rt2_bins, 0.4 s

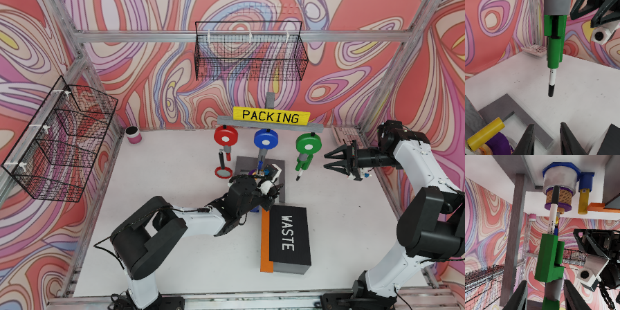R 369 -245 234, 28 83 -48, -96 25 -13, 35. L 330 -89 168, 59 -77 -25, -79 -61 1, 25. Camera -114 67 872, 63 -1 -78, -2 -100 0

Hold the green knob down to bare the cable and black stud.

0 113 128 128 86 80 179 161 100 206 138 153 149 134 189
